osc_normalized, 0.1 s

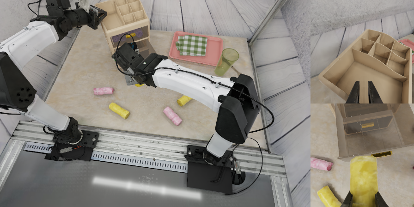R 271 52 178, 56 27 -79, 40 -92 -3, 27. L 486 230 291, 83 -44 -35, -48 -88 -2, 13. Camera -102 -77 708, 42 6 -91, 14 -99 0

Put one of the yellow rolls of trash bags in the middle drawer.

[0.131, 0.086, 0.032, 0.010, -0.008, 0.043, 0.55, 0.000, 0.000, 0.000, 0.000, -0.008, 0.000, 0.74]
